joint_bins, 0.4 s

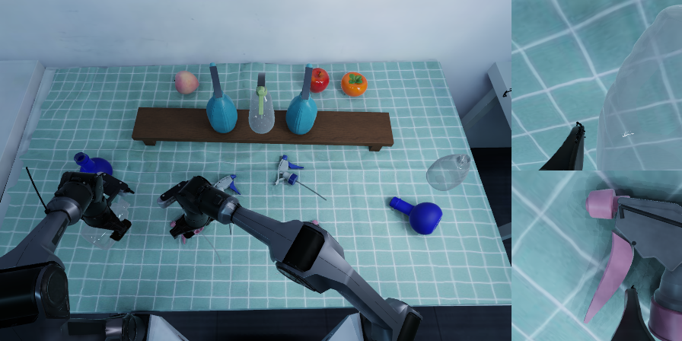R joints 56 140 -119 9 67 13, 252 151 23, -5 15 -99, 64 -75 -14, 46. L joints 10 93 -52 15 57 24, 247 386 62, -8 24 -97, -45 -87 -18, 98. Camera 22 -18 857, 43 1 -90, -1 -100 -2

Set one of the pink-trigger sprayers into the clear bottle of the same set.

128 133 122 128 132 128 115 130 132 132 130 120 127 255
